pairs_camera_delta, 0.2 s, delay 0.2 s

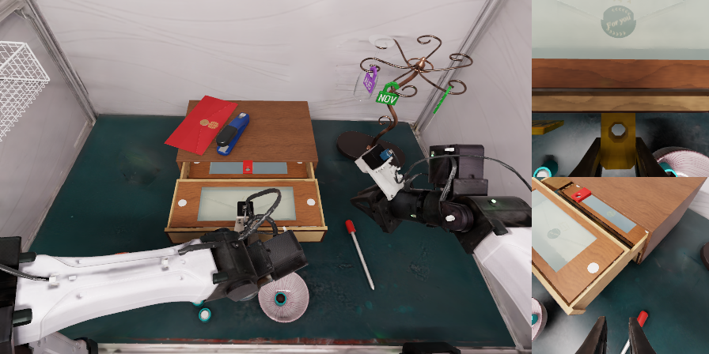R 194 45 581, -53 -4 85, 73 -53 43, 19. L -40 170 609, -4 9 100, 100 0 4, 26. Camera 688, 3 -61 -79

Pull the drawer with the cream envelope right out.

R: position x=-11 y=-10 z=-5 rotation rx=-4.0 ry=-5.8 rz=+15.4 grip=+21 | L: position x=-3 y=+0 z=-1 rotation rx=-0.2 ry=-0.3 rz=+0.4 grip=+20
